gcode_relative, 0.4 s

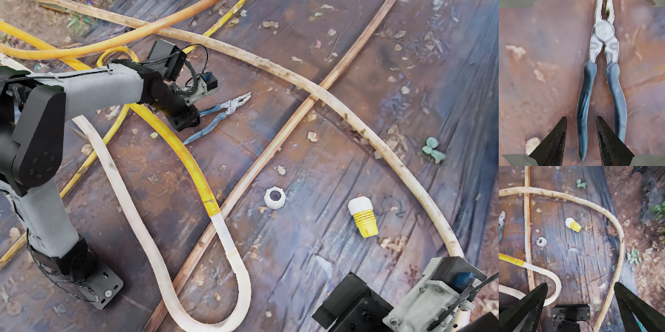R 277 -247 328, 47 -2 -88, 0 -100 2, 92. L 415 271 15, 32 -10 -94, -28 -96 1, 43. Camera 200 -104 753, 26 22 -94, 65 -76 0

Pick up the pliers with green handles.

T2 G91 G1 X0.7 Y0.3 Z-0.1 A-0.1 B-0.1 C0.3 S0.0
